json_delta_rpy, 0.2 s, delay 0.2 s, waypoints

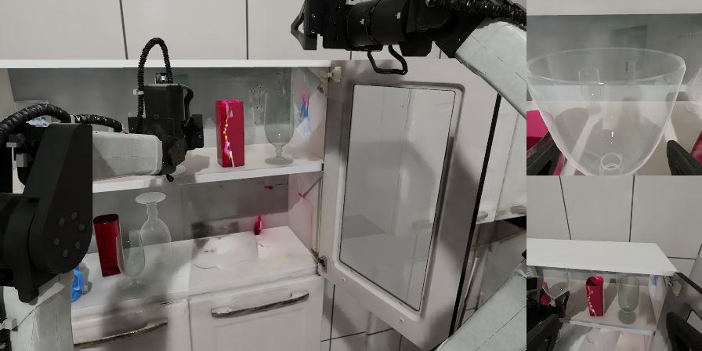R 305 -160 578, 98 20 1, 20 -98 0, 94. L 512 98 393, 100 3 -1, 3 -100 0, 94. Camera -268 93 528, 92 -25 -31, -26 -97 0

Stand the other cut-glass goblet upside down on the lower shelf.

{"right": {"position": {"x": 0.1, "y": -0.7, "z": 0.1}, "rotation": {"roll": -0.2, "pitch": -0.4, "yaw": -0.5}}, "left": {"position": {"x": 18.9, "y": 1.1, "z": 0.0}, "rotation": {"roll": 0.5, "pitch": 0.3, "yaw": 0.1}}}
